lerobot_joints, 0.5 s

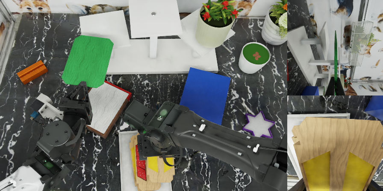R joints 56 102 76 -63 0 52, 178 -31 75, 0 1 -100, 9 -100 -1, 77. L joints -37 62 18 42 -31 -90, 316 180 212, 100 -9 -4, 4 -4 100, 3. Camera -17 6 836, 44 1 -90, 2 -100 -1
{"right_j1.pos": 56.5, "right_j2.pos": 102.1, "right_j3.pos": 76.2, "right_j4.pos": -63.4, "right_j5.pos": 0.0, "right_j6.pos": 51.6, "right_grip.pos": 85, "left_j1.pos": -37.2, "left_j2.pos": 61.6, "left_j3.pos": 17.6, "left_j4.pos": 41.5, "left_j5.pos": -31.2, "left_j6.pos": -89.9, "left_grip.pos": 3}

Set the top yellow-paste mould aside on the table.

{"right_j1.pos": 55.6, "right_j2.pos": 99.0, "right_j3.pos": 75.5, "right_j4.pos": -65.3, "right_j5.pos": 0.0, "right_j6.pos": 50.3, "right_grip.pos": 66, "left_j1.pos": -37.2, "left_j2.pos": 61.6, "left_j3.pos": 17.6, "left_j4.pos": 41.5, "left_j5.pos": -31.2, "left_j6.pos": -89.9, "left_grip.pos": 0}
